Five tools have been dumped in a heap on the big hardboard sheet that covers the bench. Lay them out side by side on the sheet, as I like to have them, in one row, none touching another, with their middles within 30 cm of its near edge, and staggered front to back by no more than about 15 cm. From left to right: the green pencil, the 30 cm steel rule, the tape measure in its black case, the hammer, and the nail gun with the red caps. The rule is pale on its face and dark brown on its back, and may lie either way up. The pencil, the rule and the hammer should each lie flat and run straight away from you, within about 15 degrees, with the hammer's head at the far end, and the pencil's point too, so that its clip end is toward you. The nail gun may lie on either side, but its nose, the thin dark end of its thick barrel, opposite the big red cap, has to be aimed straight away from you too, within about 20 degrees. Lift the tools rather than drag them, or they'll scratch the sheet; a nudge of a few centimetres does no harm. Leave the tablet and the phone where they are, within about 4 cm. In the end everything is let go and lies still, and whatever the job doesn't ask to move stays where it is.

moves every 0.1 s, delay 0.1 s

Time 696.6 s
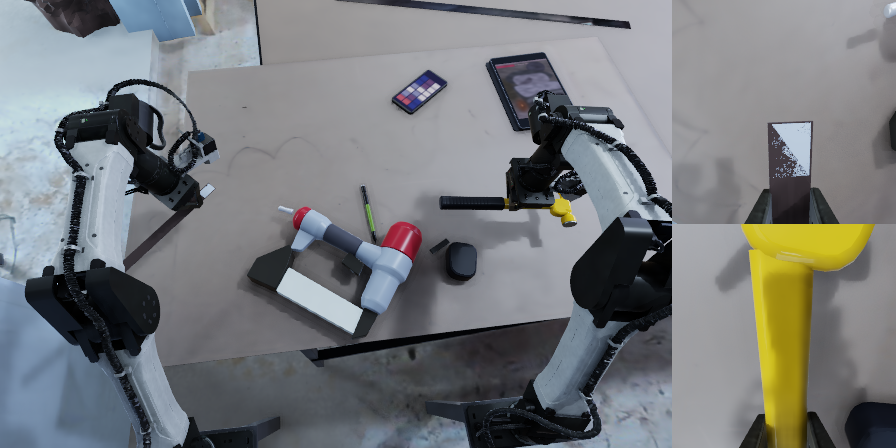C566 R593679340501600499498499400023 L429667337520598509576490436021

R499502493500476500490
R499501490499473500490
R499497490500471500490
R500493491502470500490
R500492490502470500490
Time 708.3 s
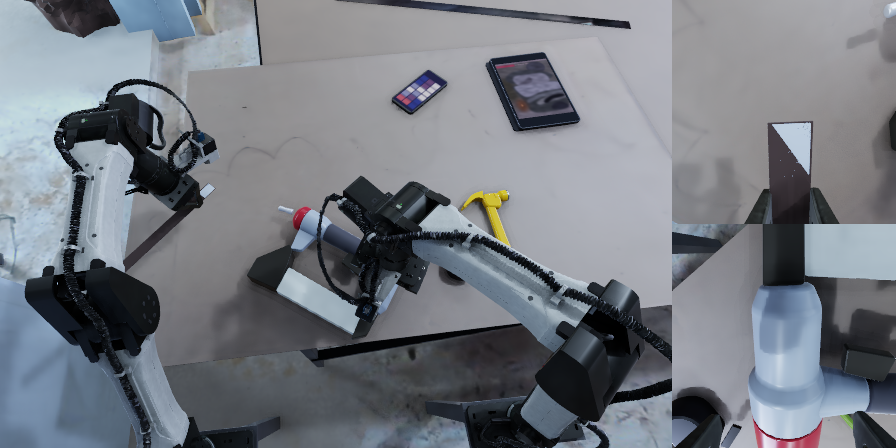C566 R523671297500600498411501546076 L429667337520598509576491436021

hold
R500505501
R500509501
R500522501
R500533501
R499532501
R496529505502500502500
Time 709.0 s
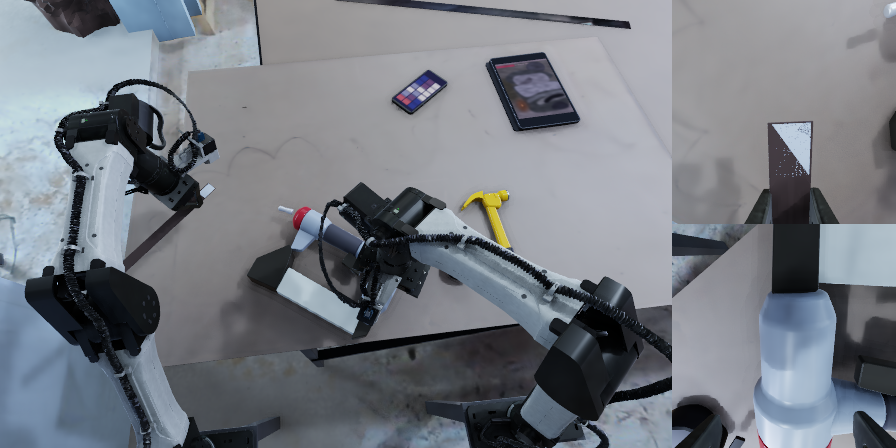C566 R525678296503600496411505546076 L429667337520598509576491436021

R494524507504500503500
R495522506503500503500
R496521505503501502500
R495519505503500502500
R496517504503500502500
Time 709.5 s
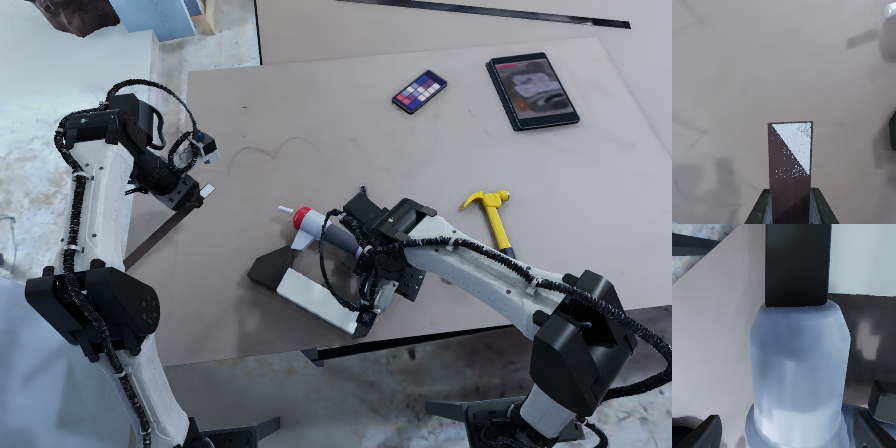C566 R524683296502600496411504546076 L429667337520598509576491436021

R496516503502501502500
R497516503
R497516503
R498515502
R498514502
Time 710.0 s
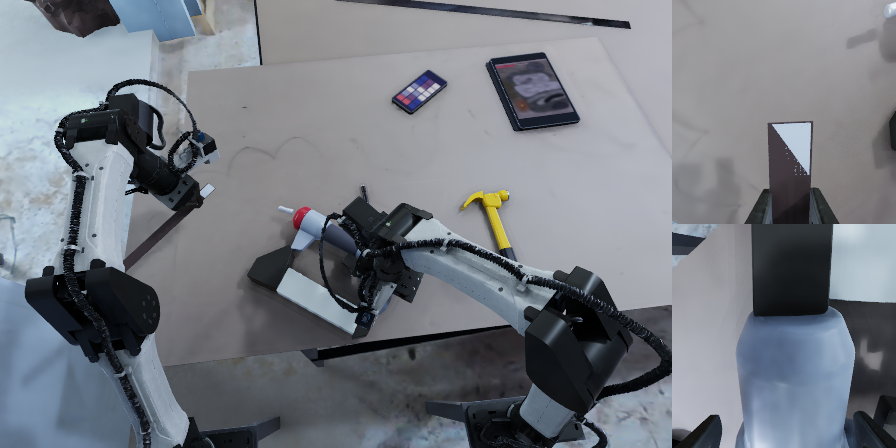C566 R524687297502600497411503545076 L429667337520598509576491436021

R498511502
R498509502
R498508502
R499508501
R499508501
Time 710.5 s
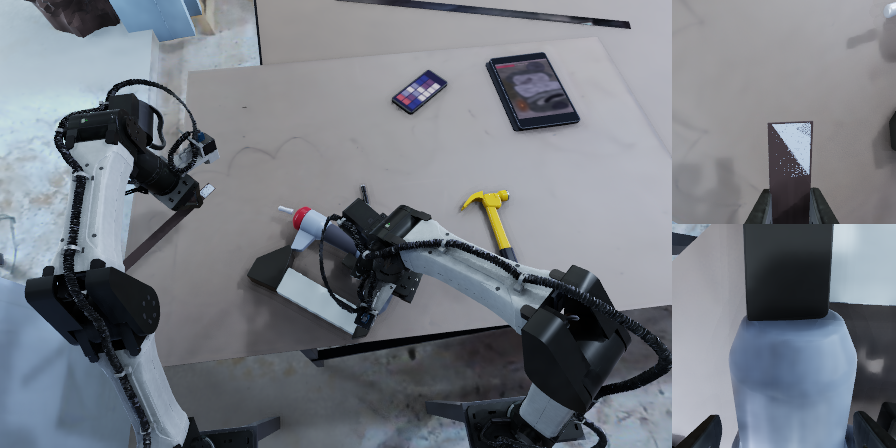C566 R524688297501600497411502545076 L429667337520598509576491436021

R499506501
R498503502
R499501502
hold
hold
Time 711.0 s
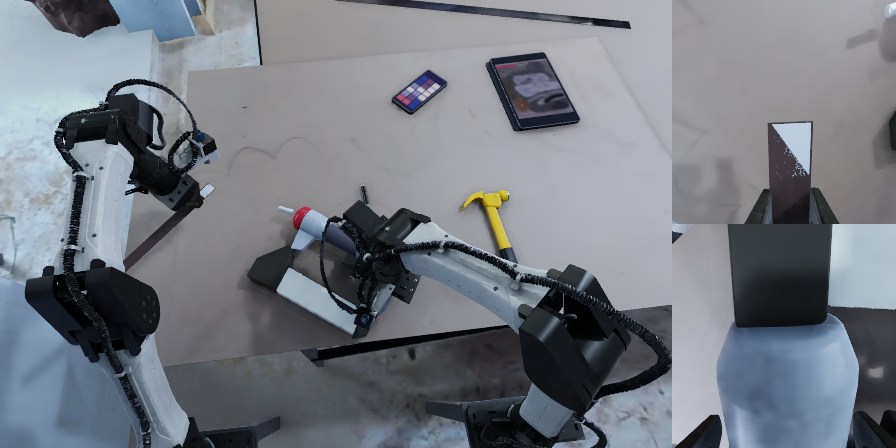C566 R523690297500600499411501546076 L429667337520598509576491436021

hold
hold
R501500499500500500460
R501500499500500500460
R501500499500500500460
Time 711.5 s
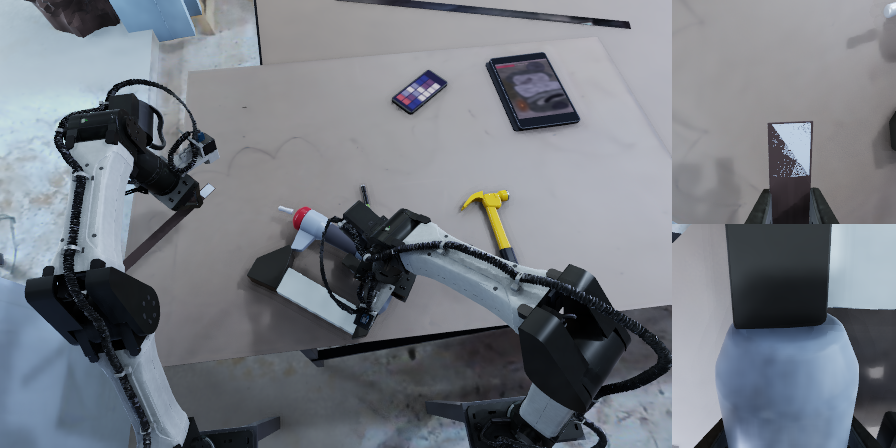C566 R523690297500600498411501546060 L429667337520598509576491436021

R501500499500500500460
R501500499500500500460
R501496499
R501493499
R501482499
R501472499
R501460499
R500448500
R499441501
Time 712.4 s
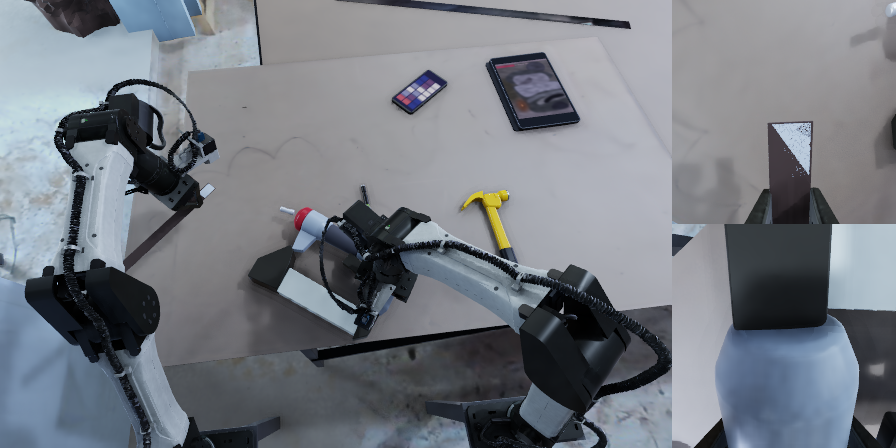C566 R525686295505600494412507547060 L429667337520598509576491436021

R495437505503499503490
R491442509506499506490
R486447513508499509490
R483456514509499511490
R483460514509499511490
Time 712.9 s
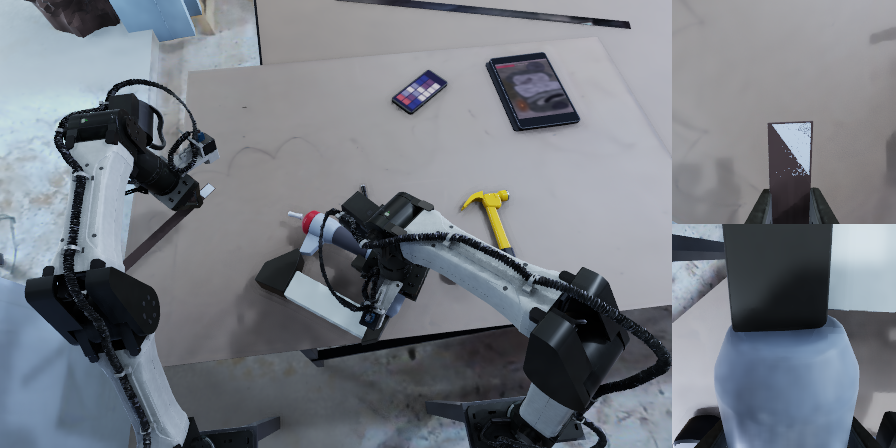C566 R528679294511599490412514546060 L429667337520598509576491436021

R482462514509499512490
R481462515510499512490
R481463516510499512490
R480463517510499513490
R481465516510499512490
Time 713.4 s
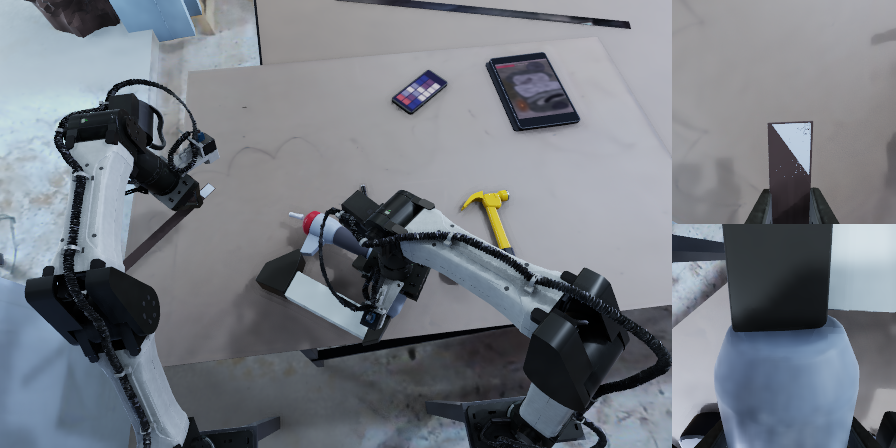C566 R527677295510599491412513546060 L429667337520598509576491436021

R484470513509499511490
R488475509507499509490
R492480505505499507490
R493486503504499506490
R495493502502499504490
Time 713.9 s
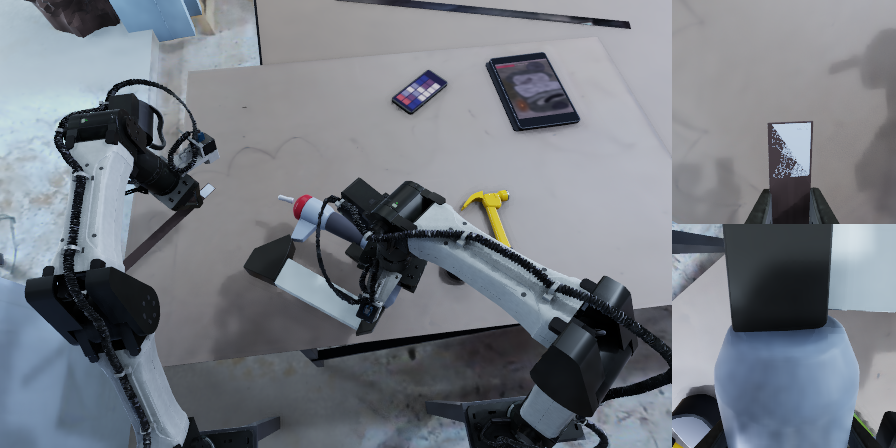C566 R525670297504600497411505546060 L429667337520598509576491436021

R496499501
R496502501
R496503501
R497503502
R497503502
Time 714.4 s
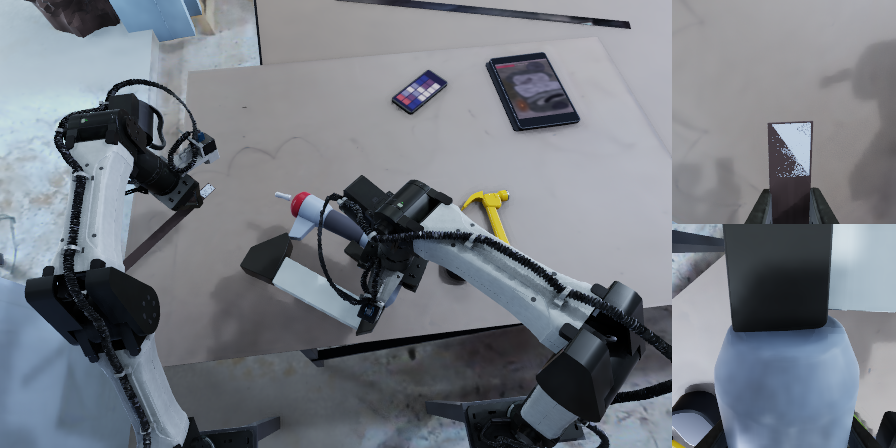C566 R524670297502600498411503545060 L429667337520598509576491436021

R497503502
R498502502
R498502502
R498502502
R498502502
R498502502
R499502501
R500502500
R500502500
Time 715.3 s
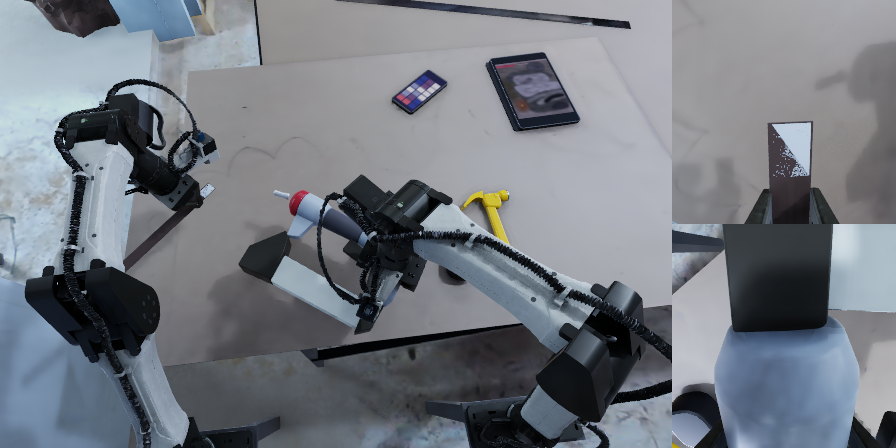C566 R524670297501600498411502545060 L429667337520598509576491436021

R500502500
R504502501499503499490
R507501502499506499490
R516499504499513500490
R525498505499519500490
R535497508499525499490
R543495509500529498490
R544492508501531498490
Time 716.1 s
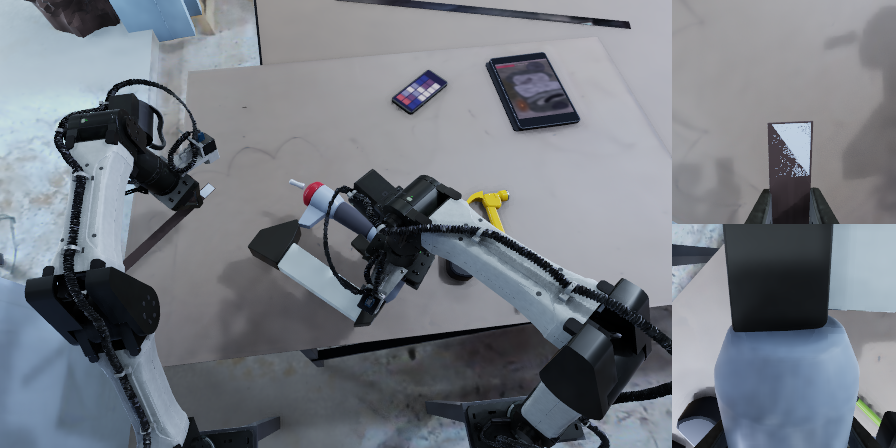C566 R529670300500600496421502561060 L429667337520598509576491436021

R543491506501531498490
R542493504501530498490
R542495504501529498490
R543497503500529498490
R542498504500529498490
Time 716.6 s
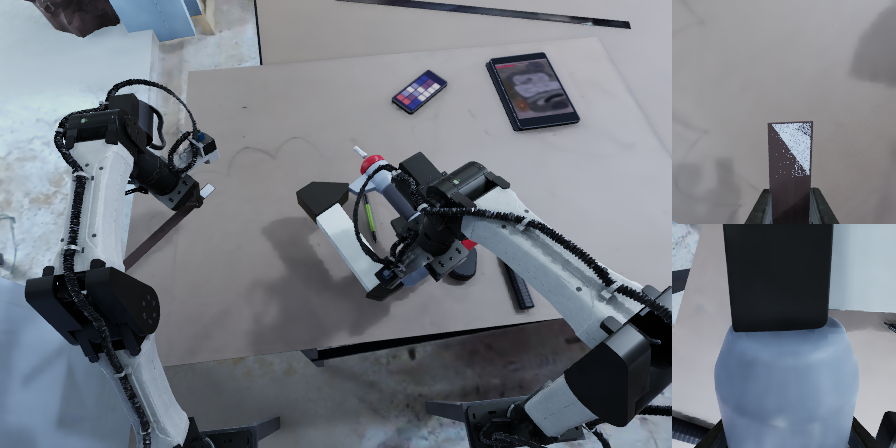C566 R542668303499600497447502585060 L429667337520598509576491436021

R542499505500529497490
R542499505500529497490
R542500505501529497490
R542500504501529497490
R543500504501529496490
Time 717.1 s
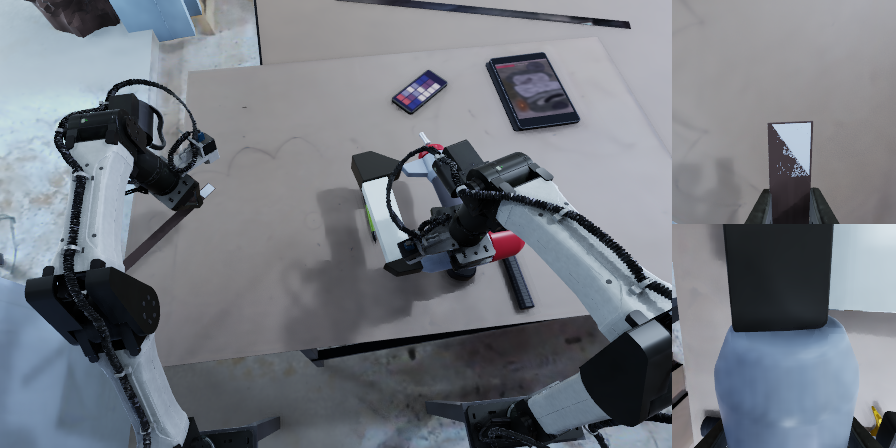C566 R556668307497600497483503598060 L429667337520598509576491436021

R542501505501529496490
R543502506501529496490 L507499501500498501490
R543502505500529495490 L514499501500496501490
R541502504500527495490 L527500503500491501490
R539502503500525494490 L539500505500488501490
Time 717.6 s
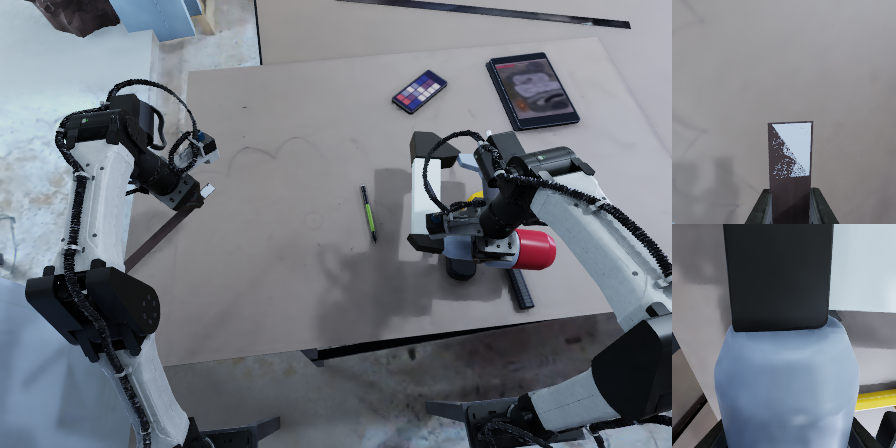C566 R567668311495600498514503599060 L430668337520598508578489439021

R534503502500521494490 L542496507502487502490
R533504501499520494490 L542495510503485502490
R533504502499520494490 L539496510503483502490
R534505502499520494490 L538498510503481502490
R536506502498520493490 L540502510503481503490
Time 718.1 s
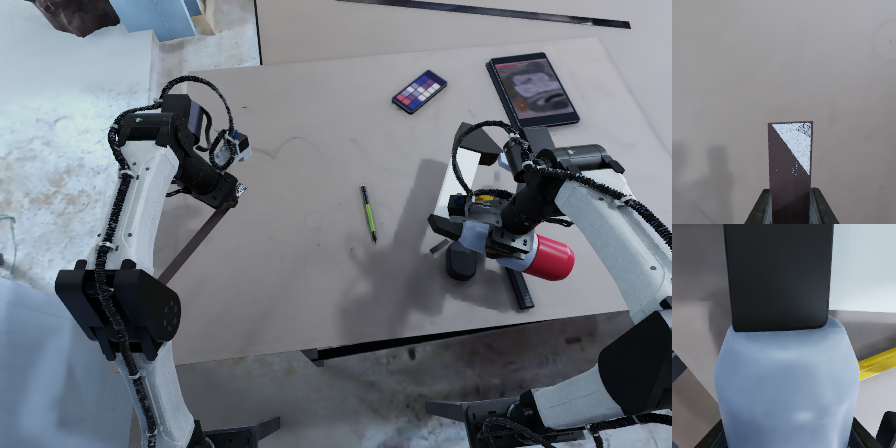C566 R574668313493600499538504593060 L449670338519598508586488450021

R537506503498521493490 L541503510503481503490
R536507503498520493490 L539503511504481502490
R536508504497520493490 L539506512504481502490
R536509505497520493490 L538509512503480502490
R536509506496520493490 L538513513502481502490
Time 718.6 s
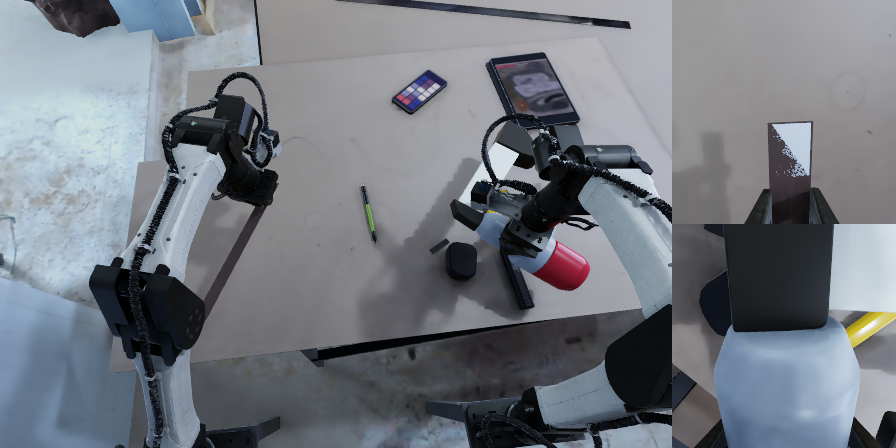C566 R584669314492600501560504580060 L467670340516598513594489468021

R537510507496520492490 L540517514502481502490
R538509508496520492490 L541521517502481501490
R538509507496520492490 L540523516502481502490
R539509506496520492490 L540523516503481501490
R540510505496521492490 L540523516504481501490
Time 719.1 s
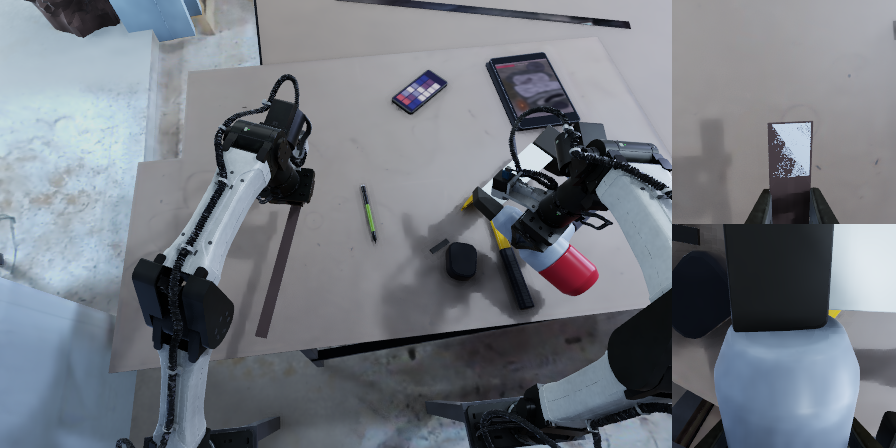C566 R591670318491600502575505566060 L482675342513598515598489484021

R539510504495520492490 L539523516504481501490
R541511503494522492490 L538528517504482501490
R542512504494523492490 L537533516504482501490
R539512501494520492490 L528532512503485501490
R542514501493522492490 L520534511503488502490
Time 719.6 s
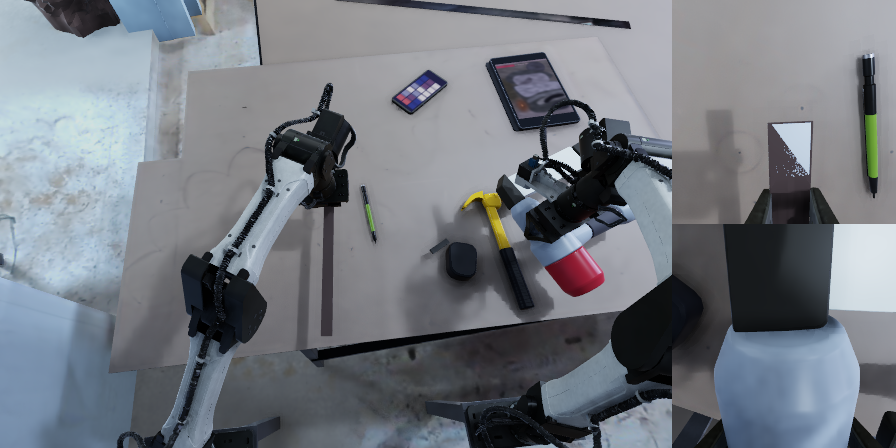C566 R600672322491600504589506545060 L497683344511598519599488501021

R545515500493524492490 L514534512502491502490
R546519501492525492490 L509529513503493503490
R544522498492524492490 L506527511502495503490
R540522495491521492490 L504520508502497503490
R531518492491515492490 L505513508503498503490
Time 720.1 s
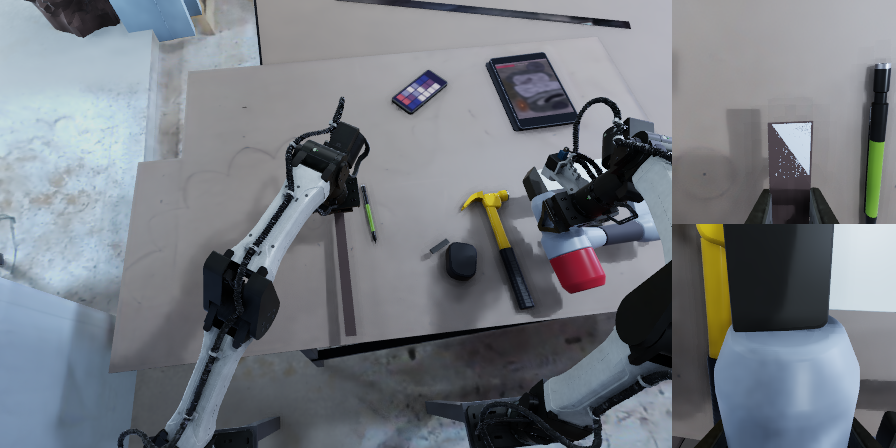C566 R611676326491599506598507519060 L499690345509598518599489508021

R526517491491510492490 L505511508504498502490
R522517491492507492490 L504511507503499503490
R521518490492506492490 L503513505502499503490
R522520488491505492490 L502513504502499503490
R522523485490505492490 L503513504502499503490
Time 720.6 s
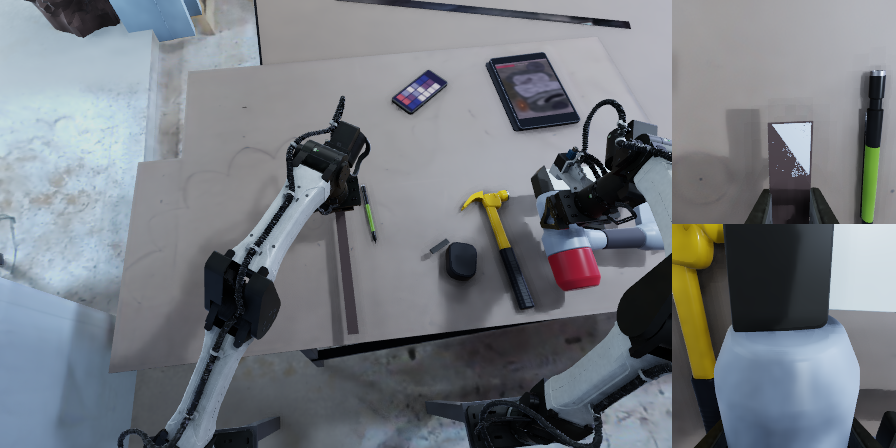C566 R612678329492599509599507513060 L500690346509597520599489508021

R521523482489505492490 L502512504502499503490
R519524480488504493490 L501512502
R518526479487504493490 L499509501
R517526477487503493490 L498503501
R516525476487503493490
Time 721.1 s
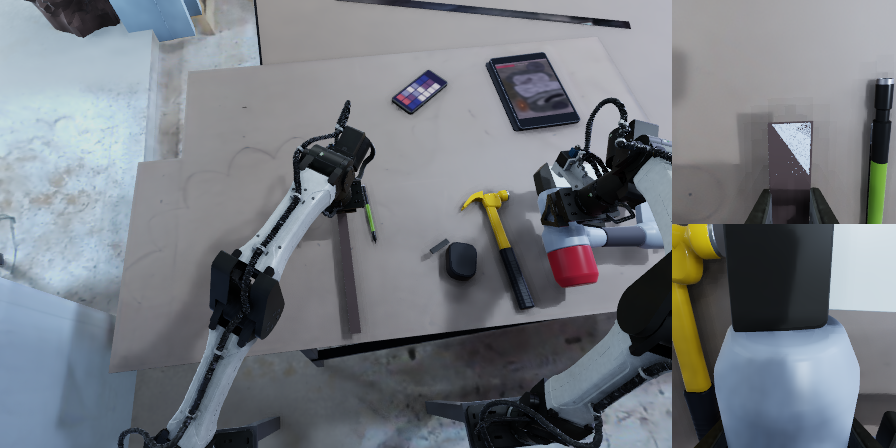C566 R613679330492599510599506512060 L501693347507597522599491508021

R516523476487503493490
R517520477487503493490
R517519478487503493490
R517519477487503493490
R516518478488502493490
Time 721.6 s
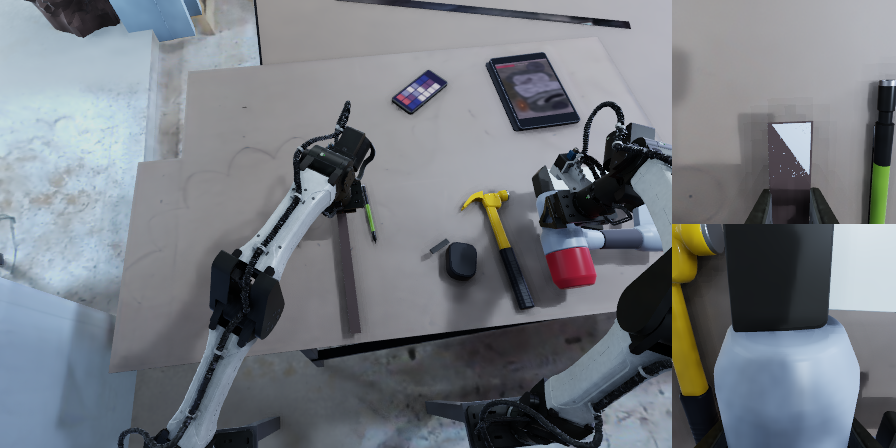C566 R614682329492599508599507511060 L501693347507597521599491508021

R515512480489502492490
R513506485492501492490
R511500489494500492490
R508498491496500494490
R505498492496500496490
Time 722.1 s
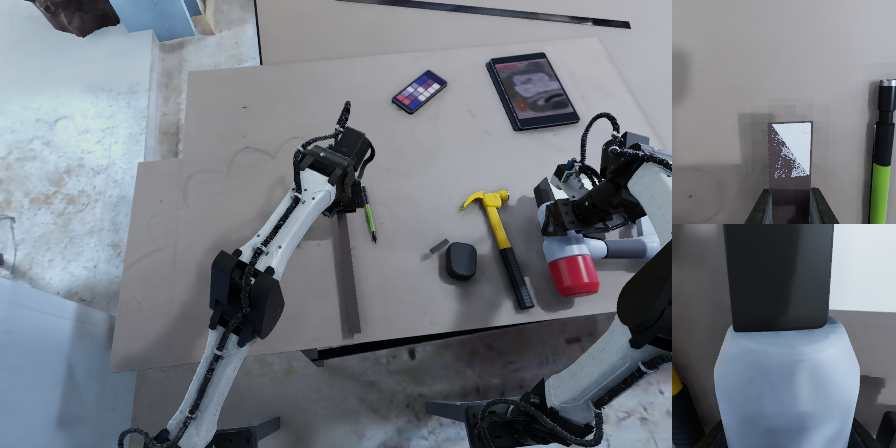C566 R617686326496600502600504509060 L501693347507597521599491508021

R503498494497500497490
R501498495
R499498496
R499498498
R499498500
